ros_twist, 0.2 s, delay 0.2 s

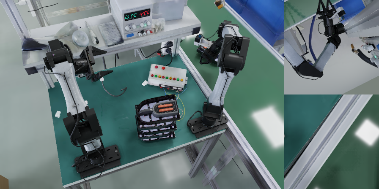R 322 -413 107, 30 25 -92, 60 -80 -2, 76. L 224 137 364, 17 -93 -31, 88 1 47, 79. Camera -425 224 1031, 55 -20 -81, -34 -94 0

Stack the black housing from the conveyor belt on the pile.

right_twist: {linear: {x: 0.100, y: -0.109, z: -0.001}, angular: {x: 0.05, y: -0.12, z: -0.17}}
right_gripper: {position: 0.076}
left_twist: {linear: {x: 0.000, y: 0.000, z: 0.000}, angular: {x: 0.00, y: 0.00, z: 0.00}}
left_gripper: {position: 0.079}
